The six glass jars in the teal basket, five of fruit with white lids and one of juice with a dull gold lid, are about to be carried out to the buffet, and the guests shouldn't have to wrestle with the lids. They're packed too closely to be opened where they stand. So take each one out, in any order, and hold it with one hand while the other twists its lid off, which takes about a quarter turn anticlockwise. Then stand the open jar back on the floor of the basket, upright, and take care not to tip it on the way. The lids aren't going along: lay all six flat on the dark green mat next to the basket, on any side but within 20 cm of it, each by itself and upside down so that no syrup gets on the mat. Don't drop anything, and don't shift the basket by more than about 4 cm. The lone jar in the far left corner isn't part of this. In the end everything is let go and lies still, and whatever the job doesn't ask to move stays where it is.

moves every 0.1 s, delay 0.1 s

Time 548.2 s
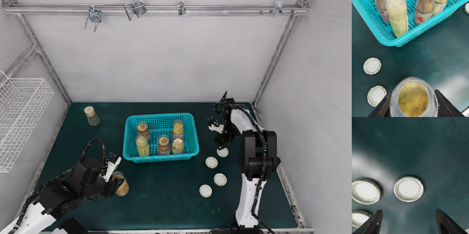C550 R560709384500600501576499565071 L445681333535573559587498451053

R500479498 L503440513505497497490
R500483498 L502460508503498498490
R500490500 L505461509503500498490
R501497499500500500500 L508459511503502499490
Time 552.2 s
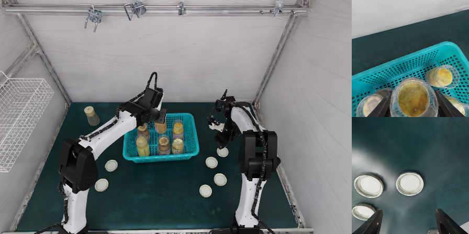C550 R560708383501600499576500565071 L481680405520573566596498473053

L505495512509493495490
L505505512507493496490
L506514512506493497490
L506519511505495498490
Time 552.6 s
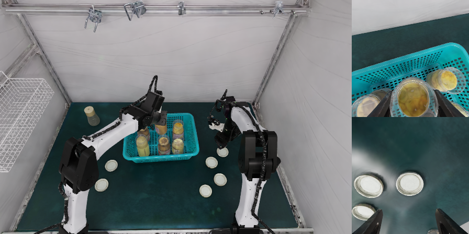C550 R560708383501600499576500565071 L481685406517572567598497478053

L506518510506497498490
L506509510507498497490
L506500511509498497490
L506500510508499497490
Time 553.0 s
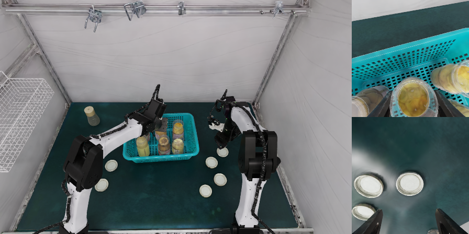C550 R560708383501600499576500565071 L481696405515575564598498479053

L504505507505499499490
L502513502502499501490
L500520499499499503490
L499520498498500503520
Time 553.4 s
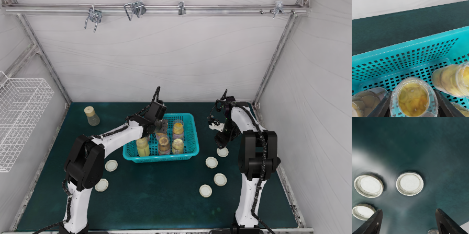C550 R560708383501600499576500565071 L481698405515574566598498480053

L499520497498500503520
L498518497497500503516
L497515496497500503500
L497499495498500502500
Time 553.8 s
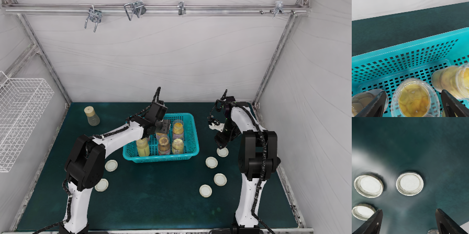C550 R560708383501600499576500565071 L482698406515573566598498480072

L497484493499500501500
L496476493
L491466484500500501500
L486457476501500502500
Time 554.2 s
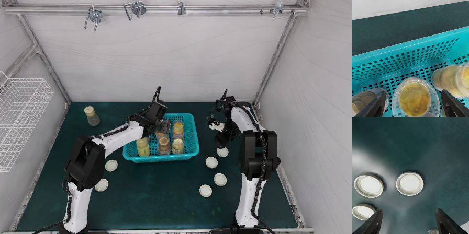C550 R560708383501600499576500565071 L481696405515574566598498480072

L487464477
L486465475504500501500
L485472474505501502500
L484477473506501502500
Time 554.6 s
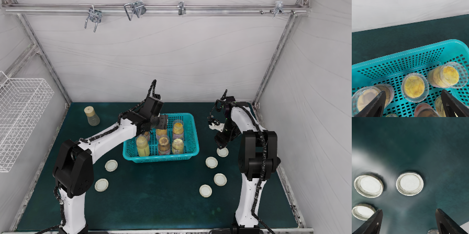C550 R560708383501600499576500565071 L478684400516570569598497480072

L484468473508501501500
L483463473510501500500
L483465473509501501500
L484472475507500502500
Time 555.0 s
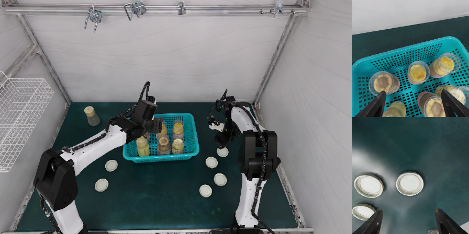C550 R560708383501600499576500565071 L473674391518565574598497479072

L486480479504500503500
L488489481502500503500
L488494483501500504500
L489499485500500504500
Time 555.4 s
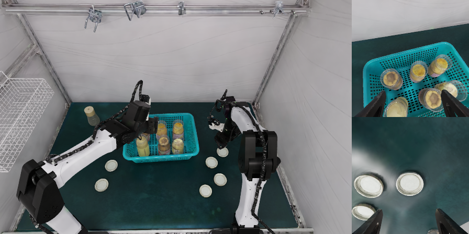C550 R560708383501600499576500565071 L471667387518561577598497479072

L490500485499501505500
L491502485499501505500
L491503486498501505500
L494506489498500505500
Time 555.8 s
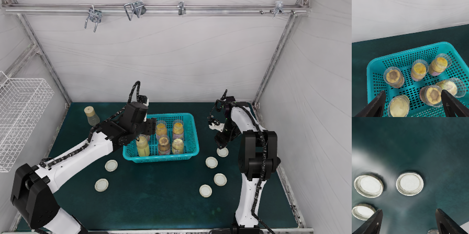C550 R560708383501600499576500565071 L470666385518560578598498479072

L495509494498500504500
L497512496498500504500
L497512496498500504500
L497510497498500504500
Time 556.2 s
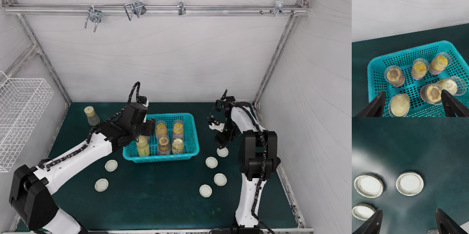C550 R560708383501600499576500565071 L469666385518560578598498479072

L497509497498500504500
L497509497498500504500
L497509497498500504500
L497509497498500504500
L497509497498500504500
L497509497498500503500
L498509497498501503500
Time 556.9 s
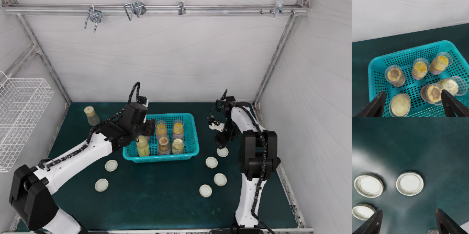C550 R560708383501600499576500565071 L469667385517560578598499479072

L499508497498501502500
L499505497
L499505498
L499505498
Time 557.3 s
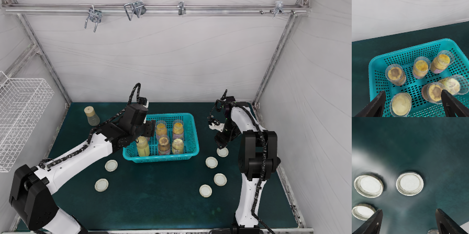C550 R560708383501600499576500565071 L469668384517561577598500479072

L500504498
L499504498
L500504498
L500504498
L500504498
L499504498
L499504498
L500503498
L500503498
L500503498
L500503498
L500503498
L500503498
L500502498
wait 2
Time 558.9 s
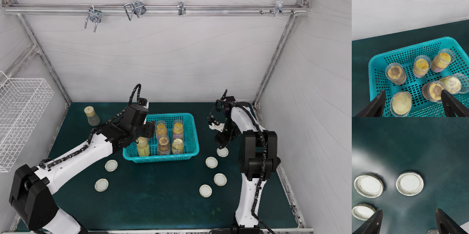C550 R560708383501600499576500565071 L469669384516562577598501479072

hold
hold
hold
hold
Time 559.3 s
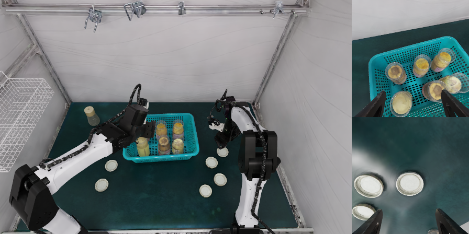C550 R560708383501600499576500565071 L469669384516562577598501479072

hold
hold
hold
hold
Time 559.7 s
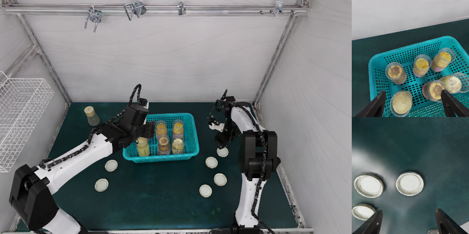C550 R560708383501600499576500565071 L469669384516562577598501478072

hold
hold
hold
hold
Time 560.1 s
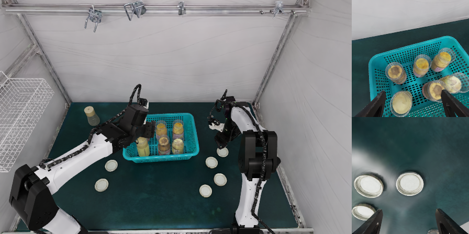C550 R560708383501600499576500565071 L469669384516562577598501478072

done
